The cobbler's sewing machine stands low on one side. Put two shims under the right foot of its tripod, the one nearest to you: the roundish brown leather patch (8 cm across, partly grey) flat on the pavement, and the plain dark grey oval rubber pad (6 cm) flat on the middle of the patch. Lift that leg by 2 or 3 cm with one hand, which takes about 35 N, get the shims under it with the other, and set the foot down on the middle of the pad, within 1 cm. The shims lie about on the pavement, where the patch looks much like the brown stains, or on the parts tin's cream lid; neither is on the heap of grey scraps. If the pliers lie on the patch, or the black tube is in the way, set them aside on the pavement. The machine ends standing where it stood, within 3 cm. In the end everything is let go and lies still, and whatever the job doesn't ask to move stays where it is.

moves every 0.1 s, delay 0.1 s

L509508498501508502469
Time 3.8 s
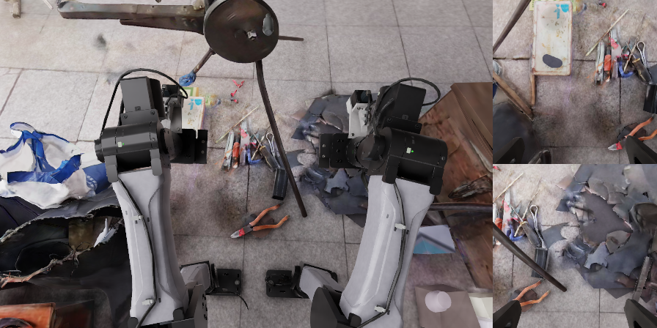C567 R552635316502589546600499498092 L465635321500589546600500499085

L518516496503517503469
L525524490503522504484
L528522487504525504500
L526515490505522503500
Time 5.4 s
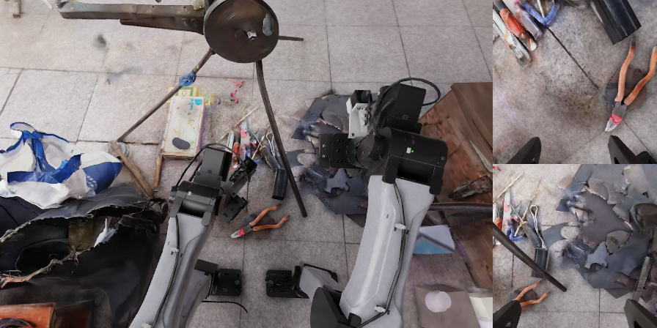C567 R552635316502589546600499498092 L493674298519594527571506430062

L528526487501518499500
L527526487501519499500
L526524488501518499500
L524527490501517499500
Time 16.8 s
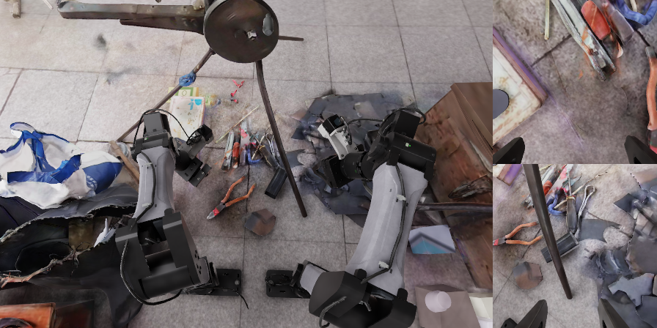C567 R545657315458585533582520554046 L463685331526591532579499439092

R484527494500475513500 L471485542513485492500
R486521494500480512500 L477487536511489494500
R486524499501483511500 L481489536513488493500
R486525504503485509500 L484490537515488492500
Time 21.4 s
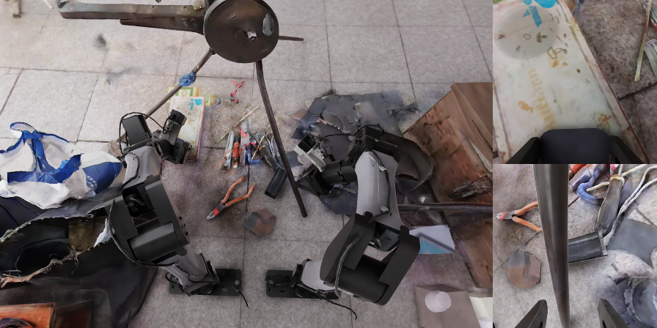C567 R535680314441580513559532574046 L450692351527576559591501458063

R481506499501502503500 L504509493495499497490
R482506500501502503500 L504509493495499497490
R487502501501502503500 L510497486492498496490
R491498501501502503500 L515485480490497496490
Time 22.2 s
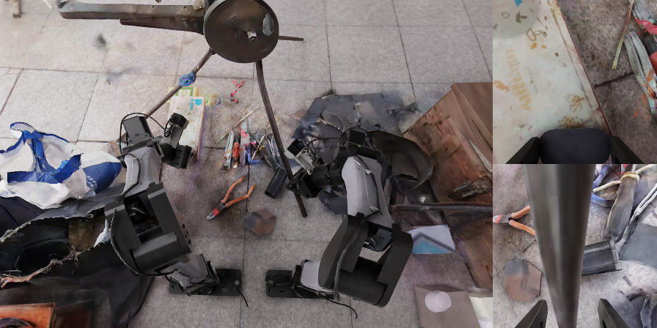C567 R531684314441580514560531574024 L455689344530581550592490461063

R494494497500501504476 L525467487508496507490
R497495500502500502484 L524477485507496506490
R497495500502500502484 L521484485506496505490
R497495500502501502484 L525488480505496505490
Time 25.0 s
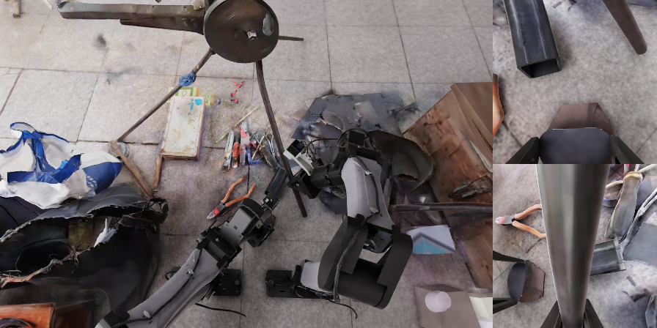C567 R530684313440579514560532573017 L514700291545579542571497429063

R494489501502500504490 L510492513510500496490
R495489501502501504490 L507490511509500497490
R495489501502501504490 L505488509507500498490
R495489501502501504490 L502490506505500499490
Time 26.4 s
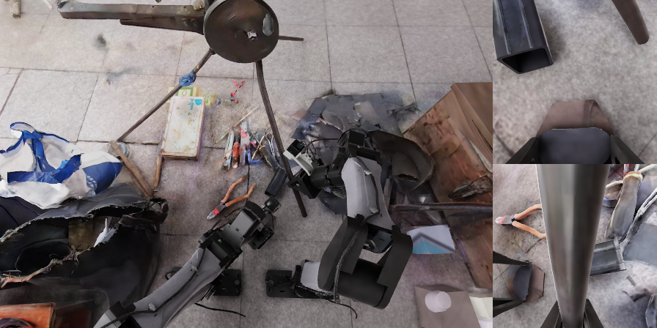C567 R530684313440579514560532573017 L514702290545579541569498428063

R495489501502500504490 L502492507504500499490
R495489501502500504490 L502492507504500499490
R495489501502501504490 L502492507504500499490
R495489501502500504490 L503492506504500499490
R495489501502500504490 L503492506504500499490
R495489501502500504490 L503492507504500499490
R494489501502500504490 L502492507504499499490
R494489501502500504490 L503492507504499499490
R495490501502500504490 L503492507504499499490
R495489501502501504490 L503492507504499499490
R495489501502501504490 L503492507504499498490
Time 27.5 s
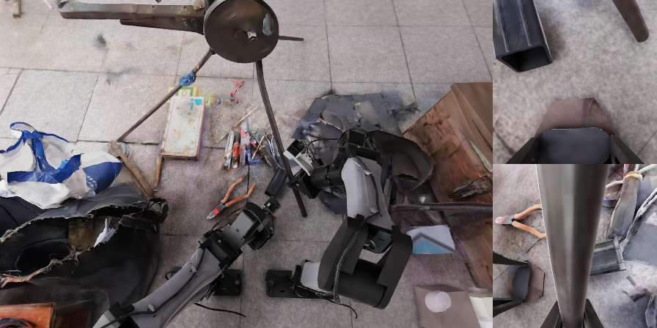C567 R530684313440579514560532573017 L514702289545579541569498428063

R495490501502500504490 L503492507504499498490
R495490501502500504490 L502492507503499498490
R495490501502500504490 L503492507503499498490
R494489501502500504490 L503492507503500498490
R495490501502500504490 L504492506504500498490
R495490501502500504490 L504492506504500498490
R497490501502501503490 L504492506503500498530
R498490501501501503490 L503492507503499498530
R498490501501501503490 L503492507503499498520
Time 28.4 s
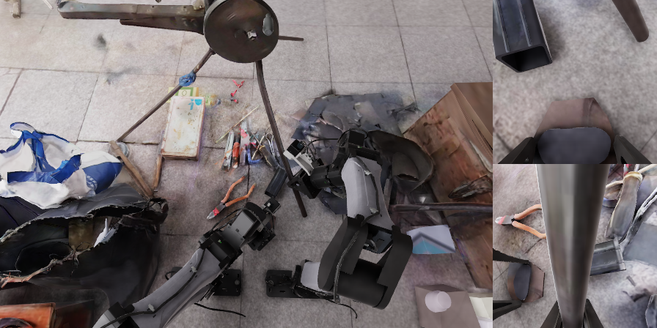C567 R530684313440579514560532573017 L514702289545579541569498428091

R498490501501501503490 L503492507504500498500
R498490501501501503490 L502496505504499498500
R497490501501501503490 L501500503504498498500
R498490501501501503490 L501500504504498498500
R498491501501501503490 L500502503504496498500
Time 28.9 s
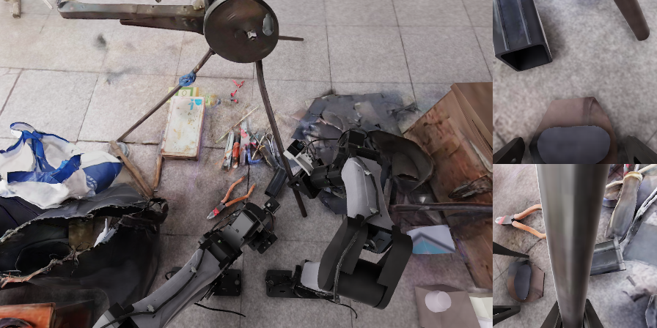C567 R530684313440579514560532573017 L514703289544580541569499428092

R498491501501501503490 L500501505504495497500
R498491501501501503490 L501501505504495497500
R498491501501501503490 L500504504503495497500
R498491501501501503490 L499506502503495497500
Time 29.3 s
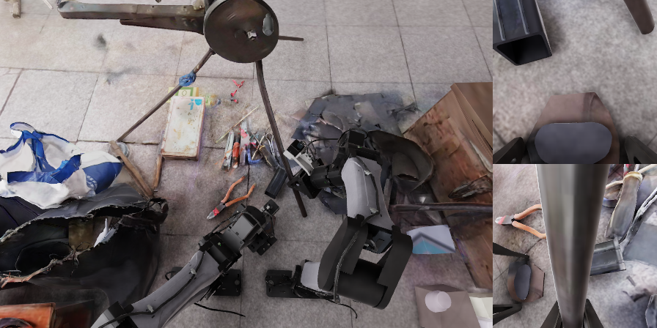C567 R530684313440579514560532573017 L514704289543579543571500429092

R498491501 L498509501502495498500
R498491501 L497509500501495498500
R498491501 L496508499500496499500
R498491501 L496506499500497499500
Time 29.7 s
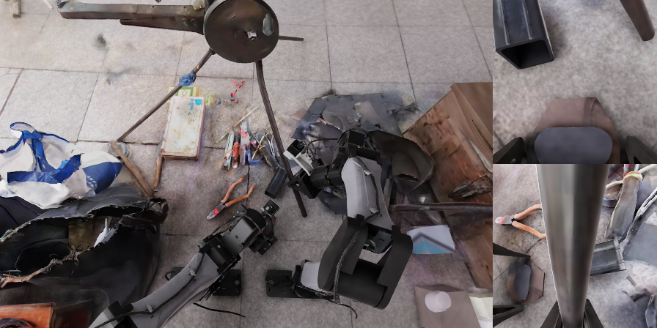C567 R530684313440579514560532573017 L514704289545576547572500430092

R498491501 L496507499499497500500
R498491501 L495508498499497500500
R498491501 L495508498499497500500
R498491501 L496507499499497500500
R498491501 L495509498498497501500
R498491501 L495508498498497501500
R498491501 L496506499499497500500
R498491501 L496506499
R498491501 L496507498
R498491501 L496506499
R498491501 L496507499499497500500
R498491501 L496507498
R498491501 L496506499
R498491501 L496507499
R497491501 L496507498
R498491501 L496506499
R498491501 L496506499
R498491501 L496507498
R498491501 L496507498
R498491501 L496507499
R498491501 L496507498
R498491501 L496507498
R498491501 L496506499
R498491501 L496507498499497500474
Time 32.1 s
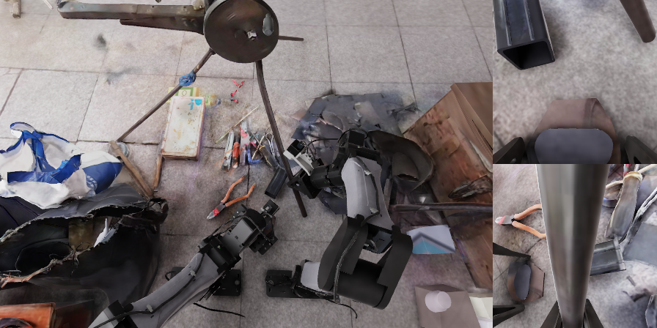C567 R530684313440579514560532573017 L514704289545576547572500431092

R498491501 L496507498499498500474
R498491501 L496507498499498500486
R498491501 L496507498499498500488
R498491501 L496507498498498500488
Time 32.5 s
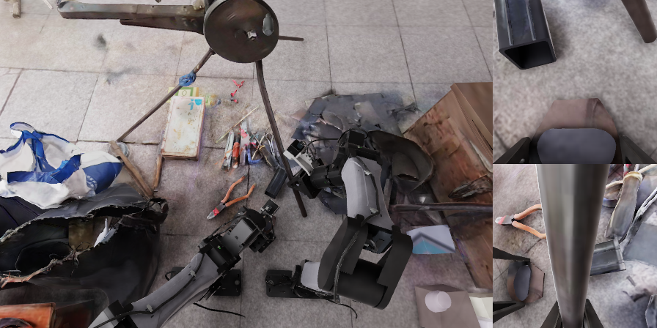C567 R530684313441579514560532573017 L514704290544576547573500431079

R498491501 L496507498498498500488
R497487501502501503490 L496507497
R496484502502502504490 L497507497
R496481502503502505490 L497507497
R495478502503503506490 L497508497
R495475502502503505490 L497507497
R494472502501503505490 L497506497
R494468502501503504490 L497506497
R494465502500503504490 L497507497
R493462502499503503490 L497508497
R493459502499503503490 L497507497
R493458502498503503490 L497507497
R493459502498503503490 L497506498
R493463501499503504490 L497507498
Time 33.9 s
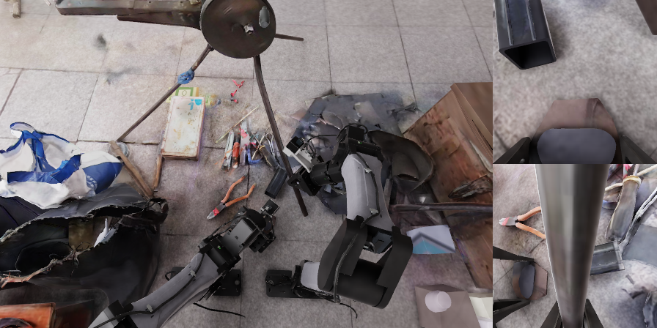C567 R530680314442581512561533572017 L514704290544576547573500431079

R494468501500503504490 L497507497
R494473501501502505490 L503493496498499501490
R494475501502502505490 L508479496
R494476501503502506490 L512468495497499503490
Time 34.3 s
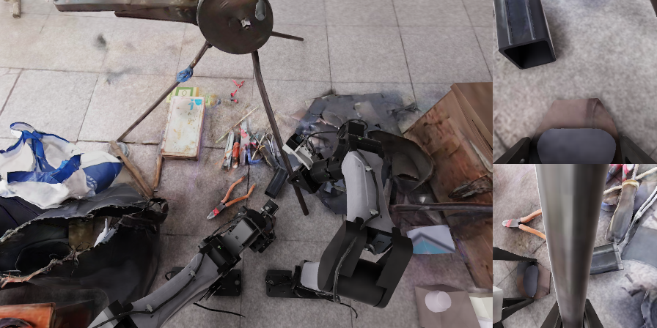C567 R530679314443581511561533572017 L515703288543578545572500430079

R494477502503502506490 L524467502501499498490
R494478502504502506490 L534470508505498494490
R494479503504502507490 L539478510507498491490
R494479503504502507490 L535480514507497490490
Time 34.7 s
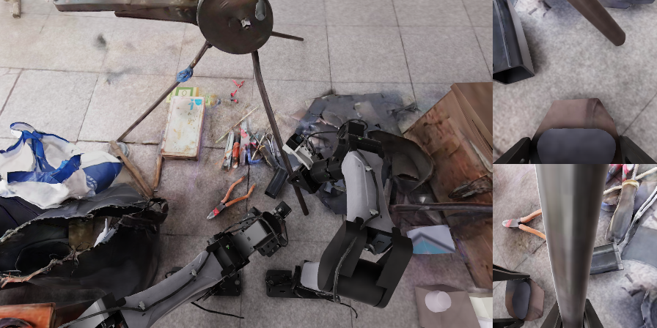C567 R530679314443581511561533572017 L522698284543580541568501427079

R494479503504502507490 L539479517509497488490
R494479503504502507490 L541479518509498487490
R494479503504502507490 L542483516508499489490
R494479503504502507490 L538483516507499489490
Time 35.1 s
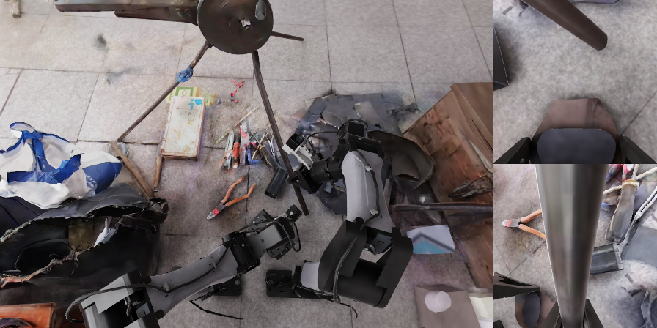C567 R530679314443581511561533572017 L528701284543581540566501425079

R494479503504502507490 L536481516507498488490
R494479503504502507490 L531479515507498488490
R494479503504502507490 L523481513506498490490
R494479503504502507490 L517482511505498492490
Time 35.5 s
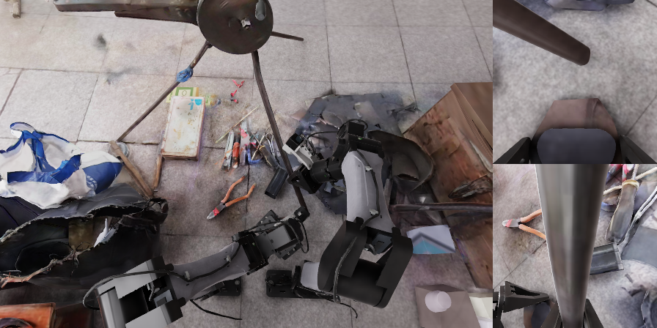C567 R530679314443581511561533572017 L532702284545580540565501424079

R494479503504502507490 L513485509504498494490
R494479503504502507490 L511486508503499495490
R494479503504502507490 L509488506502499496490
R494479503504502507490 L508489506502499497490
R494479503504502507490 L508489506502499497490
R494479503504502507490 L510488507503499496490
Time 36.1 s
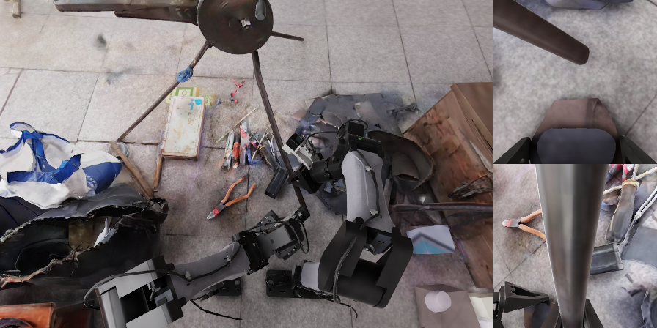C567 R530679314443581511561533572017 L532703284544581539565501424079

R494479503504502507490 L511487507503499495490
R494479503504502507490 L511487507503499495490
R494479503504502507490 L511487507503499495490
R494479503504502507490 L511487507503499495490
R494479503504502507490 L511487507503499495490
R494479503504502507490 L511487507503499495490
R494479503504502507490 L510488507503499495490
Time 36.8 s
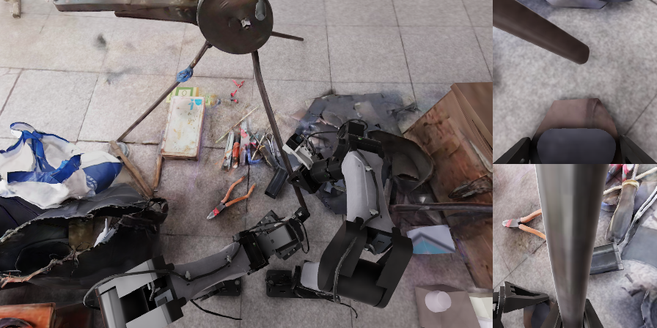C567 R530679314443581511561533572017 L533701284545580540565501424079

R494479503504502507490 L508491506503499496490
R494479503504502507490 L505494505502499497490
R494479503504502507490 L505494504502499497490
R494479503504502507490 L505494504502499497490
R494479503504502507490 L505494504502499497490
R494479503504502507490 L505494504502499497490
R494479503504502507490 L505494504502499497490
R494479503504502507490 L505494504502499497490
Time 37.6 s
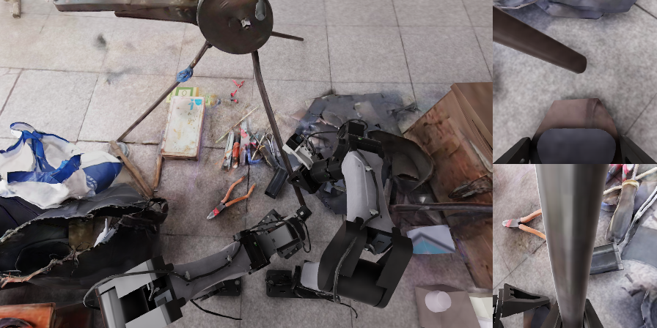C567 R530679314443581511561533572017 L534701285546579540565501424079

R494479503504502507490 L504495504
R494479503504502507490 L503497503
R494479503504502507490 L501498502
R494479503504502507490
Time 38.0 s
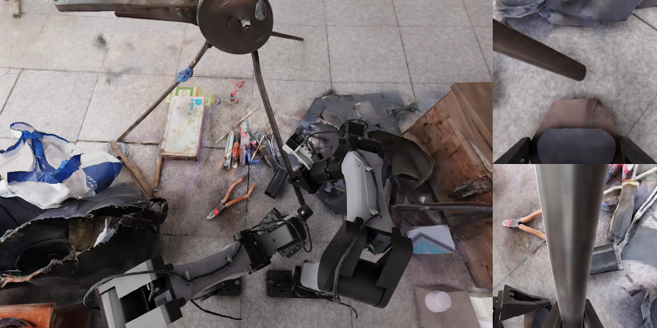C567 R530679314443581511561533572017 L535700285547578541566500425079

R494479503504502507490
R494479503504502507490
R494479503504502507490 L505506504
R494479503504502507490 L509512508
R494479503504502507490 L515513513
R494479503504502507490 L518507516
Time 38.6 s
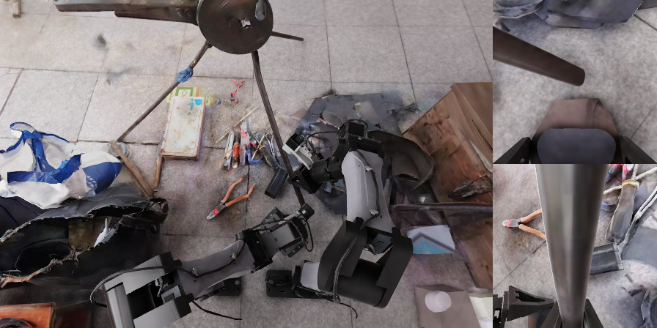C567 R530679314443581511561533572017 L536703286546579541566501425079

R494479503504502507490 L521499519
R494479503504502507490 L519498517
R494479503504502507490 L514502512
R494479503504502507490 L507504506499503501490
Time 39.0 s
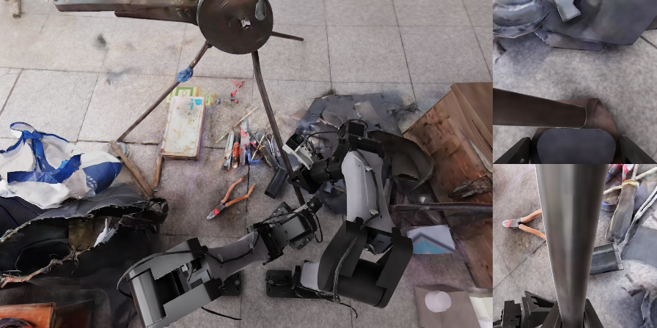C567 R530679314443581511561533572017 L543702292547577543567500426079

R494479503504502507490 L505505505499503501490
R494479503504502507490 L505505504499503501490
R494479503504502507490 L506506504499503502490
R494479503504502507490 L506506504498504502490
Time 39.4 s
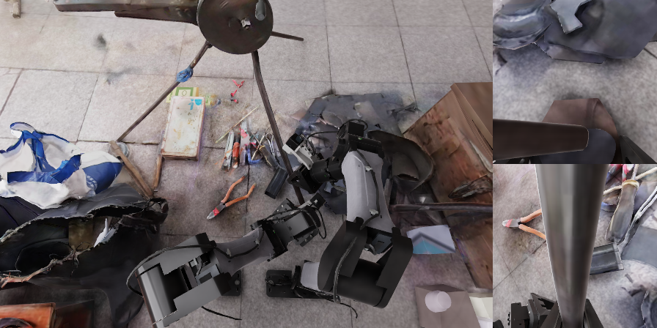C567 R530679314443581511561533572017 L545702294547577544568500426079

R494479503504502507490 L506505505498504501490
R494479503504502507490 L505506503498503501490
R494479503504502507490 L503506500498504501490
R494479503504502507490 L501507498498504502490
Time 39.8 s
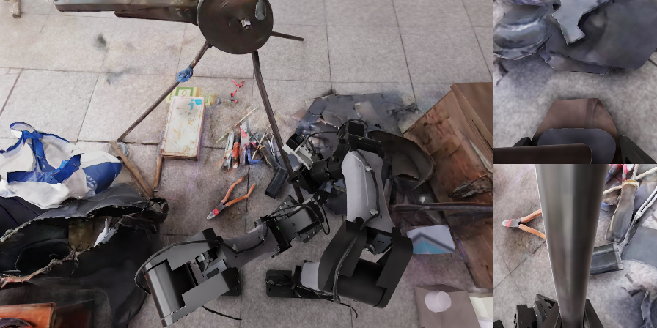C567 R530679314443581511561533572017 L547702296547576545568501427079

R494479503504502507490 L501506497498504502490
R494479503504502507490 L500506497498504501490
R494479503504502507490 L500507497498504501490
R494479503504502507490 L499507496498504502490
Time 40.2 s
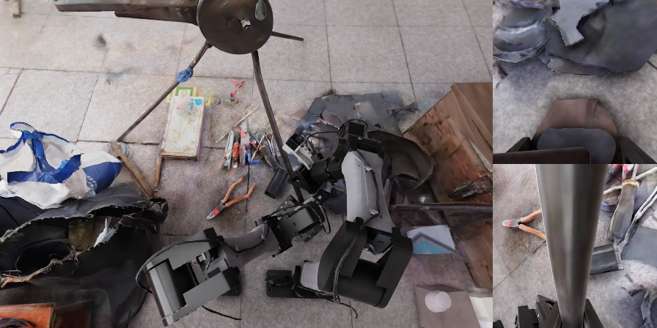C567 R530679314443581511561533572017 L547701296547576545568501427079

R494479503504502507490 L499508496498504502490
R494479503504502507490 L499508496498503502490
R494479503504502507490 L499508496498503502490
R494479503504502507490 L499508496497503502490
R494479503504502507490 L499508496497504502490
R494479503504502507490 L499508495497504502490
R494479503504502507490 L499508496497504502490
R494479503504502507490 L499508496497503502490
R494479503504502507490 L499508496497503502490
R494479503504502507490 L499508496497503502490
R494479503504502507490 L499508496497503502490
R494479503504502507490 L499508496497503502490
R494479503504502507490 L498507497498503502490
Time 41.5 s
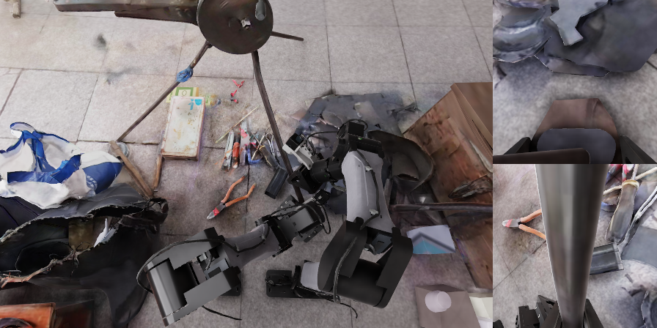C567 R530679314443581511561533572017 L547702296547577544567501426079

R494479503504502507490 L498504498499503501490
R494479503504502507490 L498503499
R494479503504502507490 L499502498
R494479503504502507490 L499502498
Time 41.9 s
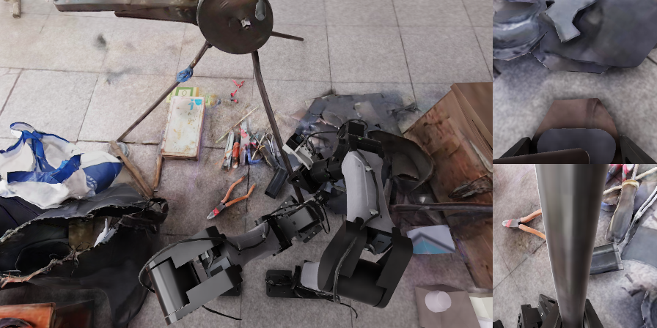C567 R530679314443581511561533572017 L547703295548577542566500425079

R494479503504502507490 L499502498
R494479503504502507490 L499502499
R494479503504502507490 L498504498
R494479503504502507490 L497506497
R494479503504502507490 L497505497
R494479503504502507490 L496506497
R494479503504502507490 L496506497499500501515
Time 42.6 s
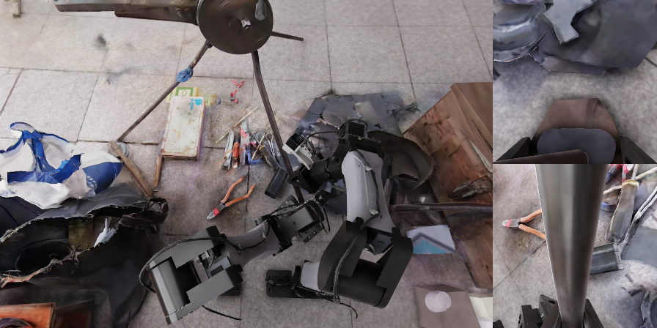C567 R530679314443581511561533572017 L548702296548577542566500425079

R494479503504502507490 L495506496499500501515
R494479503504502507490 L495506496499500502512
R494479503504502507490 L495507496
R494479503504502507490 L495507496
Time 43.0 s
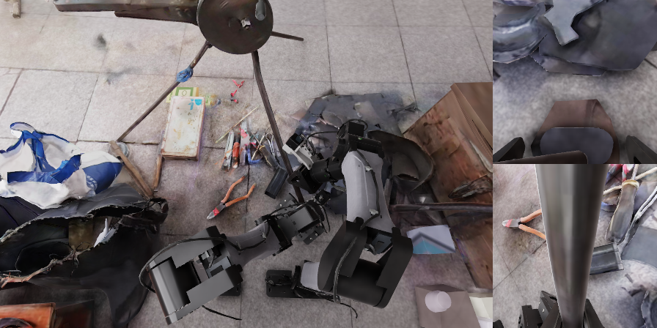C567 R530679314443581511561533572017 L548702296548576542566500425092

R494479503504502507490 L495507496
R494479503504502507490 L491502493
R494479503504502507490 L487498489
R494481502505502507490 L478495484
R495484501505502507490 L470494479
R495486501505502507490 L461497475498500503500
